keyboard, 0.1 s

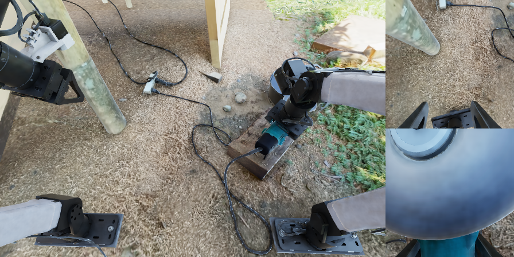R 282 482 370, 16 94 29, 68 10 -73, 60. L -273 265 300, 13 89 43, 96 0 -28, 56. Camera 600, -1 79 61, 100 2 0

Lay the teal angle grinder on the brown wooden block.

R> f1 x41
